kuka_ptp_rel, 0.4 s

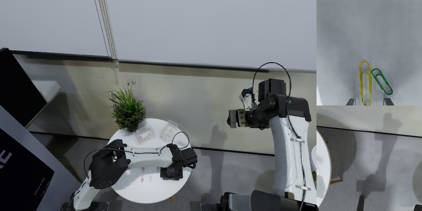R joints -12 76 98 -84 -6 -11, 270 -352 312, 49 -1 -87, 0 -100 1, 92. L joints -70 124 92 -57 -4 -68, 154 -75 17, 7 0 -100, -3 -100 0, 28. Camera -123 -11 806, 70 0 -72, 1 -100 1

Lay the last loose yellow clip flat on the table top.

L: PTP_REL {A1 0.01, A2 0.05, A3 0.04, A4 -0.08, A5 0.00, A6 0.01}
L: GRIP(28.0)
